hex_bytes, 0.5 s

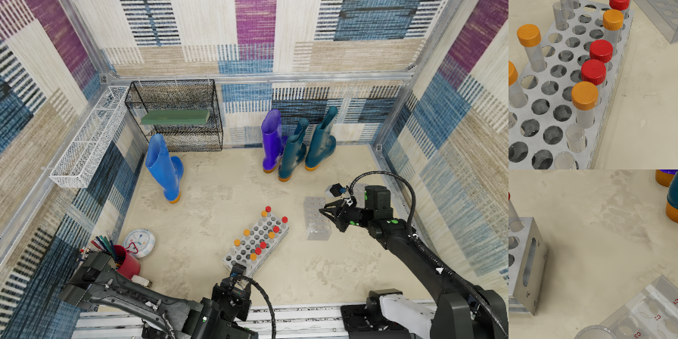R 226 729 412, -68 52 52, 62 4 78, 14. L -41 727 187, 36 51 78, 91 -2 -41, 35. Camera 887, -1 78 63, 100 1 0

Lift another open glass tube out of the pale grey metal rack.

7DD80C7F47E07FC816E2A7727E07668058018019D7
